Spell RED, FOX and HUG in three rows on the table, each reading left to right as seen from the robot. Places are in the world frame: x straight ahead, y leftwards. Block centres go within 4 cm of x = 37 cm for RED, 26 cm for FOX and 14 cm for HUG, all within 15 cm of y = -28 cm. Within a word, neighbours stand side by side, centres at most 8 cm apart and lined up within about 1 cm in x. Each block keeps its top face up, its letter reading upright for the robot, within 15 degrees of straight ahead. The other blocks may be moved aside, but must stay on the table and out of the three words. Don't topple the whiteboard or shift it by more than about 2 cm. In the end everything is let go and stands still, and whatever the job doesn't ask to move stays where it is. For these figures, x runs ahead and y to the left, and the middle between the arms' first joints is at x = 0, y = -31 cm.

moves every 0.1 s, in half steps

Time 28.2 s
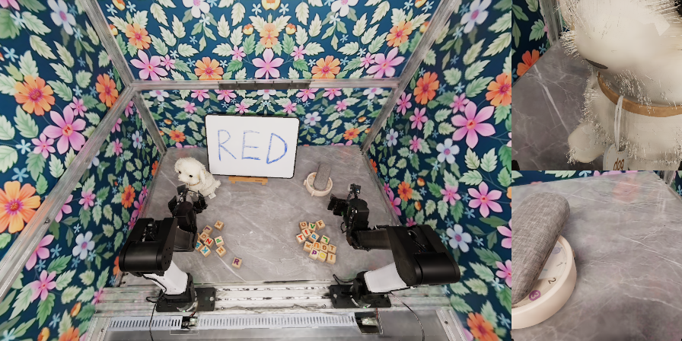C552 R594701371516541590598503482093 L421696372470528591595505530094

R496488482490498497500 L508490479490500497500
R490474463479496494500 L518480460479500496500
R485460453473492491495 L530470439469502495494
R479460452468488485495 L537480424459502496494
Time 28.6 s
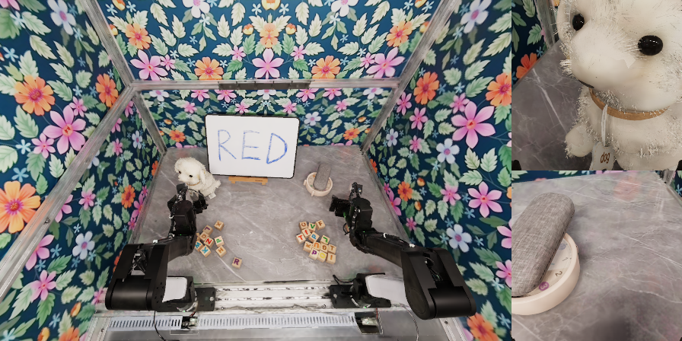C552 R592695367514545588599500484090 L425688367472531591596505527091

R483484455462488484500 L531510425449500497500
R485504451456486478500 L534522422443500498495
R487506451455486476500 L536524418442498500500
R485496455461484476500 L536516414446498501500
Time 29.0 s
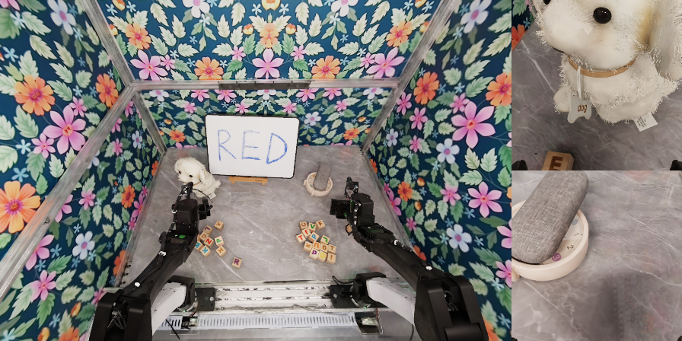C552 R589693362512557581599492491089 L432686359477547585597508522085

R486486461468482477494 L535508412450498503500
R488484463469482475494 L533506410450498503500
R488482465472482477500 L533502412452498505500
R487480467474480477500 L533498412454500505493
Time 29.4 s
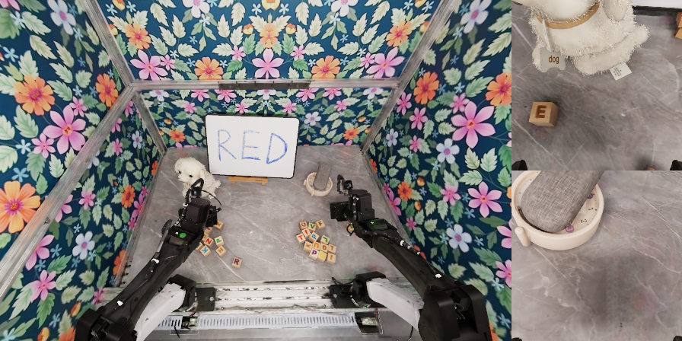C552 R586691357510569572598481504084 L443685347482566573598512513083

R487478469475478476500 L533496410456500506493
R487478473477478476500 L532496414460500506500
R487478475477476476495 L532498416459500508500
R487478475475474474495 L532500416459500508500
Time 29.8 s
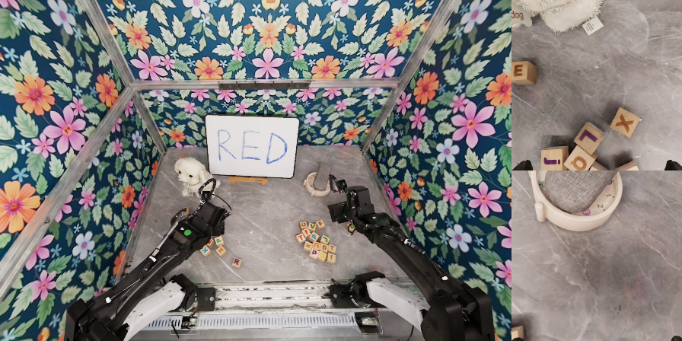C552 R583688354509576565595473518081 L453684335487579560599514504079

R490482479477476476500 L527496425463500508500
R488486479475474476500 L529496425463502508492
R488488477475472476500 L532498422460504506492
R490488481478474478500 L531498432464504504500
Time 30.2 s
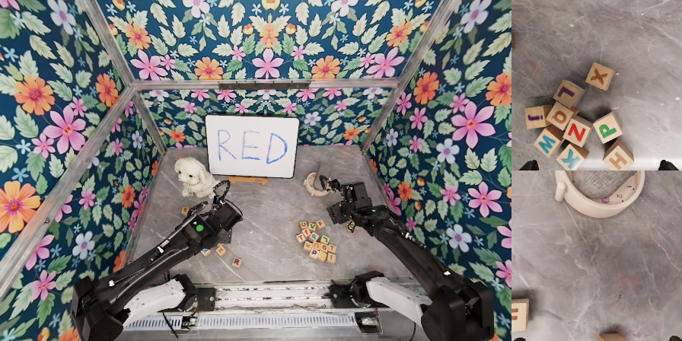C552 R581687352508581558589468532080 L460683327487587548599517496071

R488488481478470478495 L533502430462508502500
R486488479476466478495 L539502428458512500500
R488490483480472482500 L530500441466510501500
R484488482478468482500 L530504443466512499494
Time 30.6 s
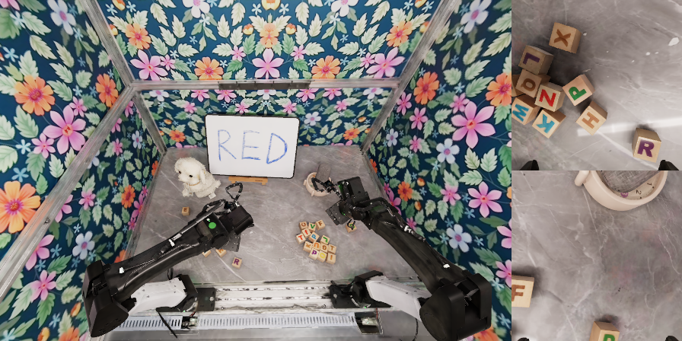C552 R579685350509586550580464548075 L469684318491595531598514485070

R482490480476462482500 L530506443464514500494
R478490482472456481500 L534508442460518498494
R478490480472452481500 L535510446459520496500
R478494478470450483494 L527512453463522494500
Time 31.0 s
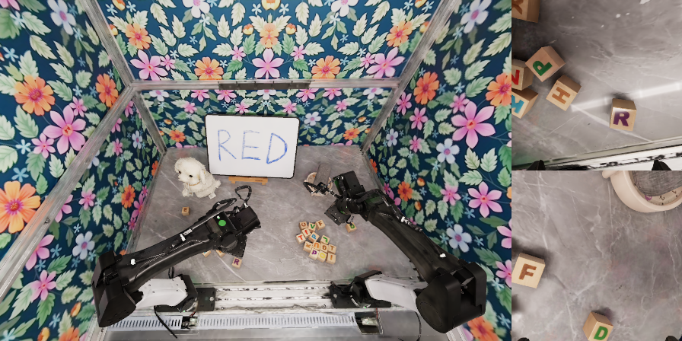C552 R576684349509590542568464564075 L474686312494598517597509477064

R477496476470448483494 L524512457465524493500
R478498478470446485495 L521512466471522495495
R476500478471446487500 L519514472478518496495
R478500478471444489500 L514514478486512497500
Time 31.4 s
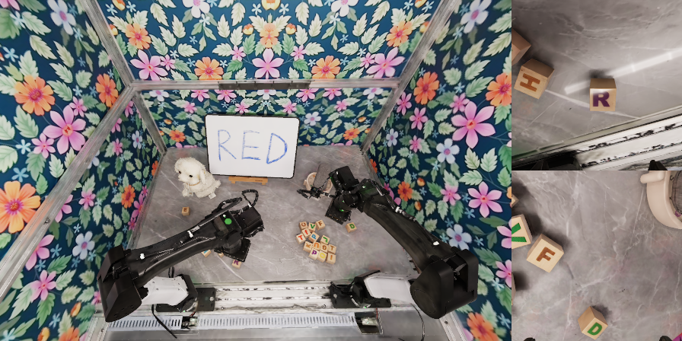C552 R574684348507594532548468582069 L478689307498600503594503467060

R478500478471444489500 L510514483492506499500
R478500478471442491500 L501518488494502501500
R480502478471442493500 L493522489492500505500
R482504478471442493494 L489518489494500505500
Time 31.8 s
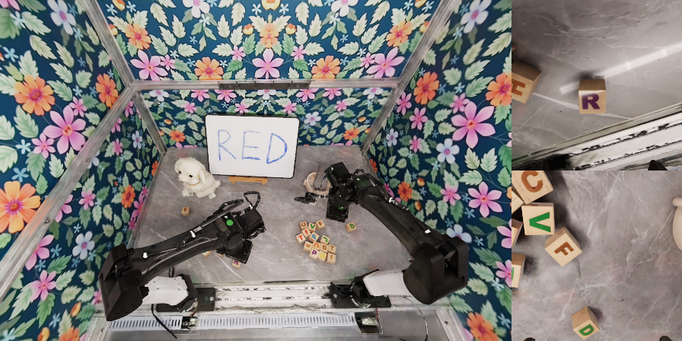C552 R571685347505598521521478595067 L480691306501600501594500465060

R482506478471442495494 L489512491494500505500
R484506478472442497495 L489506491496500504500
R484506478472442499500 L489502493496500504500
R486508477472440499500 L489502493496500504500
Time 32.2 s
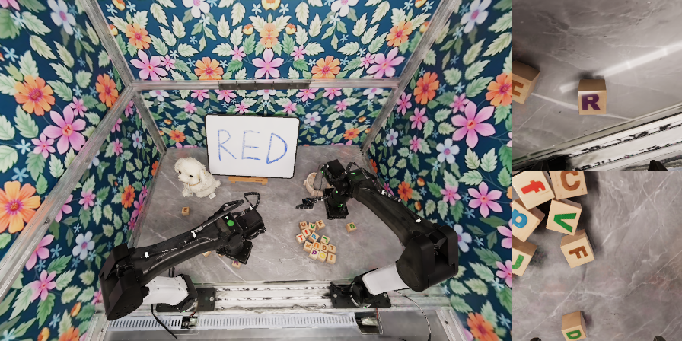C552 R569687347503599512495488599062 L480692306500600500594500465060

R486508477472440501500 L489504493496500504500
R488510479474446501500 L491502493
R490512479478454502500 L491502493
R490512481482468504494 L493500495
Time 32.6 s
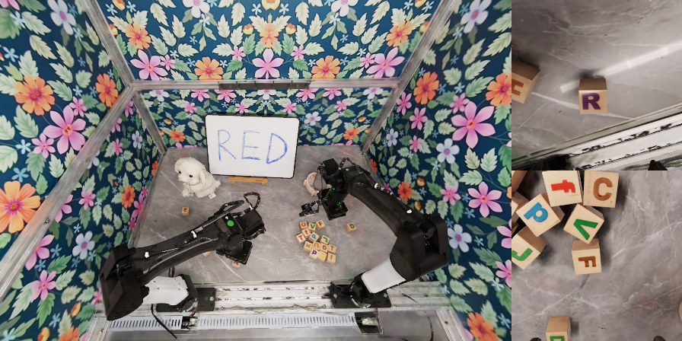C552 R567690347502600505472496596061 L480692306500600500594500465060

R492512481486480503494 L493500495
R494512482488488503500 L494500497
R498514482490494501500 L496500498
R504518479488498501500
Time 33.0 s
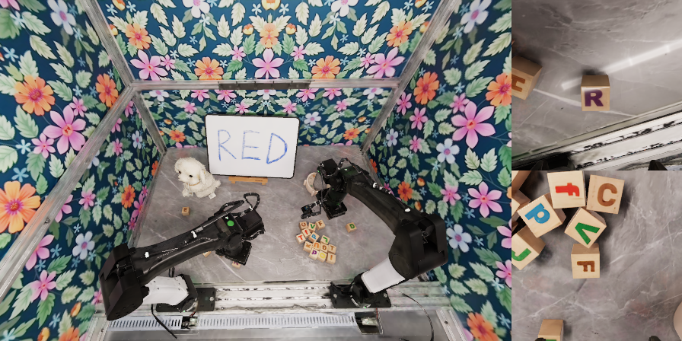C552 R566691347501600504467497594057 L479693306499600499594501465060

R504518478488498501500
R504514478488498501500
R502510480488498501500
R502508480488498501500
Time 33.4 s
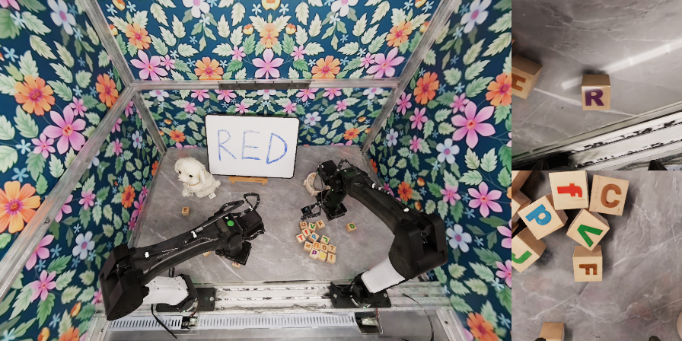C552 R566692347501600504467497594057 L479693305499600499594501465060

R502506480488498501500
R502506480488498501500
R502506480490500501500
R502504482492500499500
